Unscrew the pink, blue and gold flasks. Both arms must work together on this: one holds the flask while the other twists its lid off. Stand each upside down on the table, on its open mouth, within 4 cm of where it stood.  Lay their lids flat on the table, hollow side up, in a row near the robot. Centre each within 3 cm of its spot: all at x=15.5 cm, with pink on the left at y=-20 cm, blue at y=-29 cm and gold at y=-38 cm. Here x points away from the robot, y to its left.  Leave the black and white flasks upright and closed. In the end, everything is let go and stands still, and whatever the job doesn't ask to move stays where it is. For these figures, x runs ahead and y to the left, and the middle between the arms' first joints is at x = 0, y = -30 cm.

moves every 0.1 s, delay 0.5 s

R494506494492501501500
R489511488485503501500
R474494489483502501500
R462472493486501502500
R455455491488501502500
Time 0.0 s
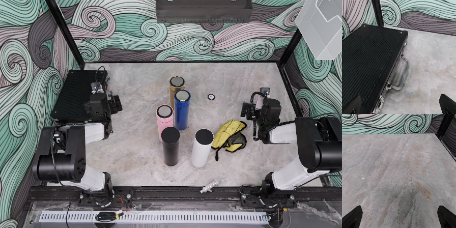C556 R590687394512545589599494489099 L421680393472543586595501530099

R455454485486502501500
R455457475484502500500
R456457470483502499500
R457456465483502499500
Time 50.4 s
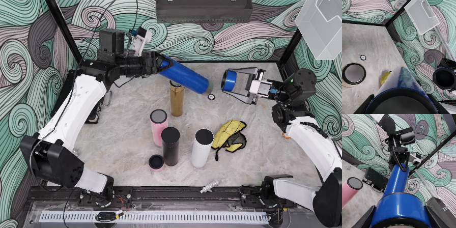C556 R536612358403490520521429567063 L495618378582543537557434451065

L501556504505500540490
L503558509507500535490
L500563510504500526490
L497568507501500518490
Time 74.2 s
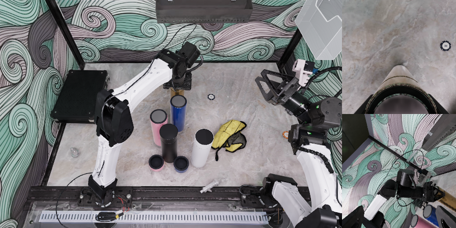C556 R562609363428478565521583551094 L503661396503589545600501492064

R490498501499497502500 L521414499516499456490
R489498502499497502500 L519405494519499452490
R490498502499497502500 L517403488521501450490
R489497501500497502500 L517402486524502448490
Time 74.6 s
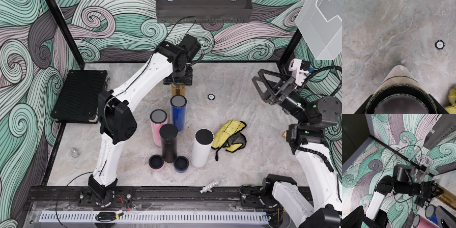C556 R560609364426478564519584551094 L506651397511589545599492492064

R490496501500497502500 L513409482524503448490
R490496501500498502500 L510411478525504447490
R491496500500498502500 L505412473527504447490
R492495499 L500410469528505447490
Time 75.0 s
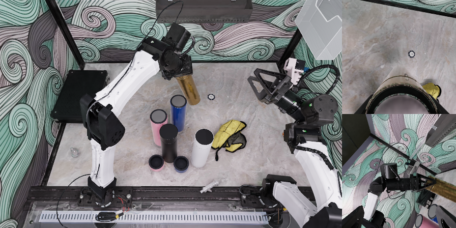C556 R556609364425477562516585550094 L507637394536577552592461494064

R493496500500498502500 L495410464530506447490
R493497501 L490408460531507447490
R493497501499497501500 L485414456531507449490
R493497500 L481418452530508452490
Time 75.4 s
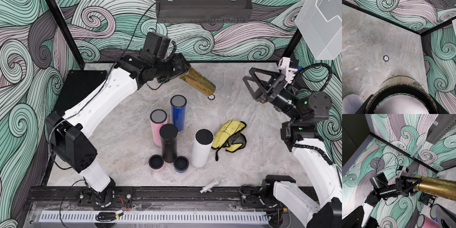C556 R554610365424477561514586549094 L506630387560554560571430491064

R493496499 L480426454528507458490
R493498499 L479433457526507463490
R494499499499498501500 L483439465523506471490
R495500500 L485447471520505477490
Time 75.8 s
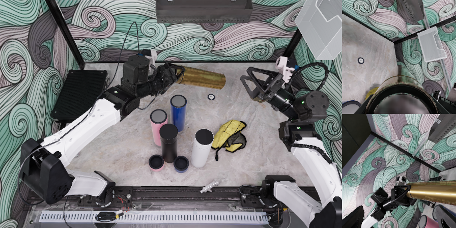C556 R552610366423477560512586549094 L502626377573521565541411482064

R496500500 L490448477518504482490
R497500500 L492450480517503485490
R498500500 L493450483516503487490
R498500500 L494452483515503488490
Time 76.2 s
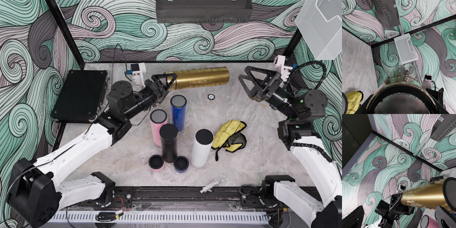C556 R550609366423476559511586550094 L497624368577495564516405473064

R498499500 L494455483514503489490
R498499499 L494456484514502490490
R498499499 L494459485514502491490
L496466489512501492490
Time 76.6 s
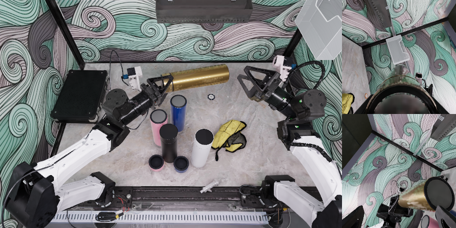C556 R550609366422476559511586550094 L496622366577488563510405469064

L498476494508501494490
L499484497505500496490
L500490499503500498490
L500494500
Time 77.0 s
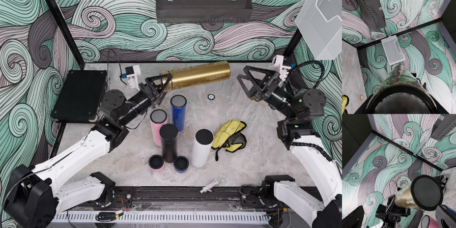C556 R549609366422476558511586550094 L495617364577481561505407464064

L500496501
L500498501
hold
L501502501
